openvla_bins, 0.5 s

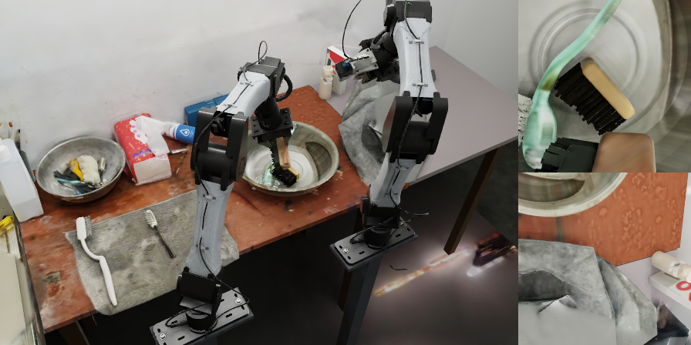R 254 -233 1213, -27 33 91, -37 -90 21, 21. L 51 -75 1289, 26 56 79, 96 -22 -16, 38. Camera 1007, 0 -70 -71

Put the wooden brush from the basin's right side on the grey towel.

128 128 128 128 128 128 58 93 147 120 117 113 124 95
